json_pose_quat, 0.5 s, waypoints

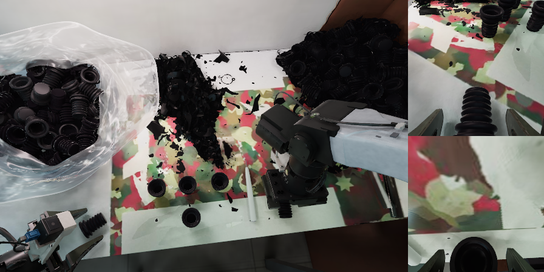R 198 -157 19, -32 -2 -95, -1 -100 3, 64. L 187 257 19, 47 -73 -50, -84 -54 1, 65. Camera 148 48 541, 39 -7 -92, -9 -100 4
{"right": {"position": [0.198, -0.157, 0.019], "rotation": [0.013, 0.987, -0.007, -0.163], "gripper": 0.064}, "left": {"position": [0.187, 0.257, 0.019], "rotation": [0.241, 0.763, -0.412, 0.436], "gripper": 0.065}}

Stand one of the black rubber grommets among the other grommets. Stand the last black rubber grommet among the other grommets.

{"right": {"position": [0.200, -0.153, 0.021], "rotation": [0.000, 0.986, -0.009, -0.165]}, "left": {"position": [0.188, 0.257, 0.021], "rotation": [0.238, 0.761, -0.413, 0.440], "gripper": 0.064}}
